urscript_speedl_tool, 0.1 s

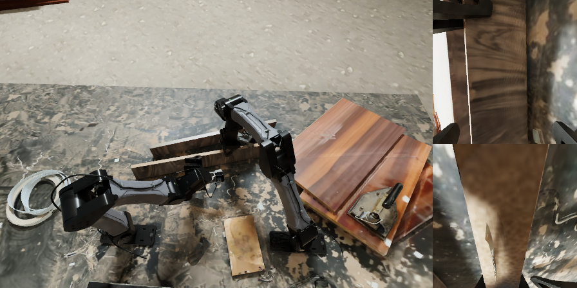R 43 837 450, -11 95 -29, 20 -26 -94, 18. L -68 833 378, 21 60 77, 9 77 -63, 92. Camera 897, 0 86 51, 100 0 0

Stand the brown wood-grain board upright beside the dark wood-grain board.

speedl(in_tool([-0.005, -0.010, 0.002, 0.14, 0.03, -0.01]), a=5) # right
rq_move(255) # right
speedl(in_tool([0.024, 0.000, -0.098, -0.52, -0.15, -0.41]), a=5) # left
rq_move(1) # left
